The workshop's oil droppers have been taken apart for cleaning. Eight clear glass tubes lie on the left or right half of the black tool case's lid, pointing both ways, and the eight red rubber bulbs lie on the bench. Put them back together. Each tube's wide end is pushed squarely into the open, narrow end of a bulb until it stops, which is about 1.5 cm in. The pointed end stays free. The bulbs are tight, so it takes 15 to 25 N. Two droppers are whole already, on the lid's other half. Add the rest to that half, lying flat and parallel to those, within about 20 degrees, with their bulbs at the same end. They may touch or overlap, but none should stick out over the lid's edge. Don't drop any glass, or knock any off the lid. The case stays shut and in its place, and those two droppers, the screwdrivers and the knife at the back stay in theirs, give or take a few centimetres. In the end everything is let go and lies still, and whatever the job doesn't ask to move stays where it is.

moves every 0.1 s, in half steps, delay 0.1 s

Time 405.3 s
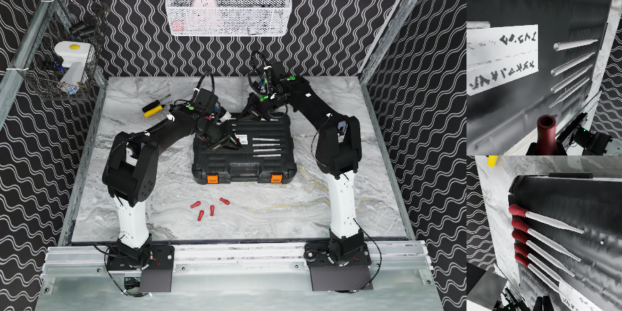C562 R510703396423564497564577499000 L511706370574567497567426506010

L508470523512498492491
L508476516510500493491
L505482511506500495491
L503488505
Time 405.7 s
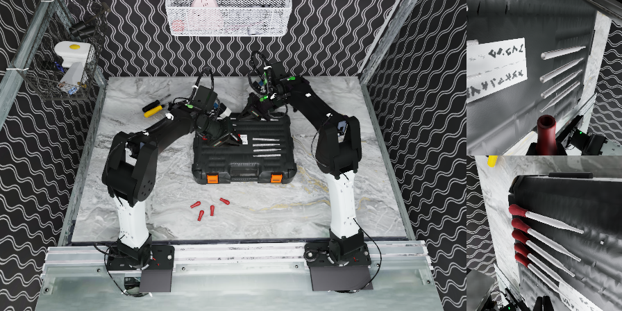C562 R510703396423564497564577499000 L512704372576565499565424504010

L501492502
L500494500
L500496500
L499496498
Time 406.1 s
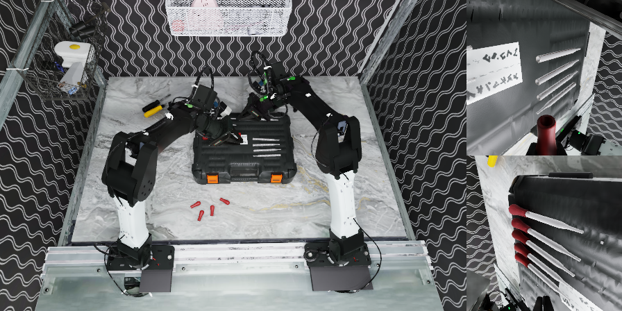C562 R510703396423564497564577499000 L512703373577564500564423503010

L499496498
hold
L499496498
hold
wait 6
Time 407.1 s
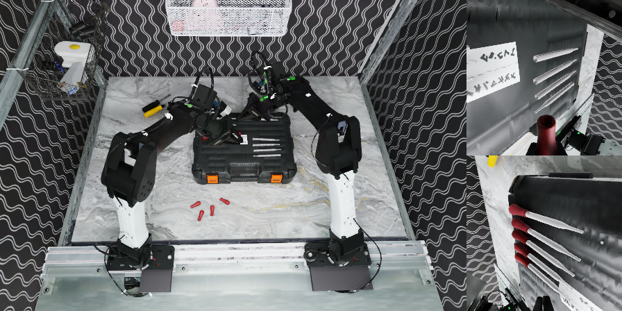C562 R510703396423564497564577499000 L512702373577564500564423503010

hold
R507502490506494495521 L496492500
R514504482513488490521 L491480500
R522504472523478483515 L468482497
R528498465531472477500 L446488499
R531488463536466474500 L438502496
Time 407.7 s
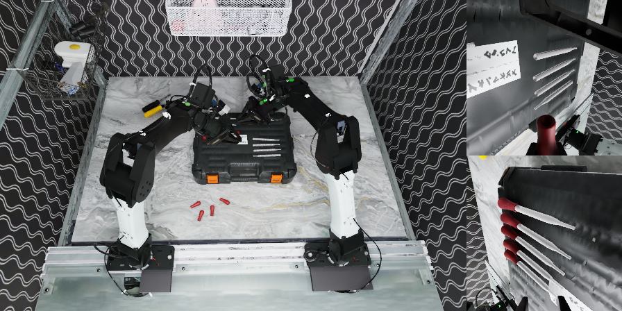C562 R511706394427568495567574505020 L510700373577564501564423504010

R533476462541464474500 L442520490
R533472467541462474500 L458530482496506502491
R536476468541460474500 L471530480496508502491
R534482469538460473500 L485520483498506501491
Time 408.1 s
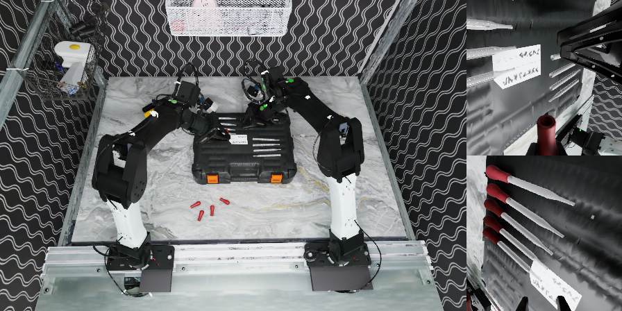C562 R514706389435576494572563528020 L501700374577564503564423503010

R536486468536458472500 L493516486498506501491
R534486469533458471500 L498514486
R534484469533456471500 L497512488
R536482468531456472500 L497512488
